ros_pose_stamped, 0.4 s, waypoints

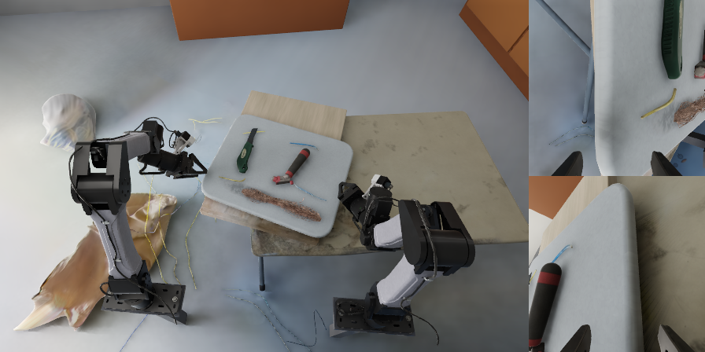R 368 -259 38, 84 23 -48, -21 -68 -70, 51. L 391 227 44, 13 -74 -66, -17 -68 72, 52. Camera -130 -11 907, 52 2 -85, 7 -100 2
right_pose: {position: {x: 0.3678, y: -0.2588, z: 0.0377}, orientation: {x: -0.815, y: 0.276, z: -0.421, w: 0.286}}
right_gripper: {position: 0.0513}
left_pose: {position: {x: 0.3914, y: 0.2268, z: 0.0443}, orientation: {x: 0.910, y: -0.053, z: 0.094, w: 0.399}}
left_gripper: {position: 0.0520}

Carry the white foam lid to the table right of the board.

right_pose: {position: {x: 0.3787, y: -0.2362, z: 0.0178}, orientation: {x: -0.803, y: 0.284, z: -0.436, w: 0.290}}
right_gripper: {position: 0.0523}
left_pose: {position: {x: 0.3910, y: 0.1989, z: 0.0178}, orientation: {x: 0.911, y: -0.053, z: 0.111, w: 0.393}}
left_gripper: {position: 0.0522}
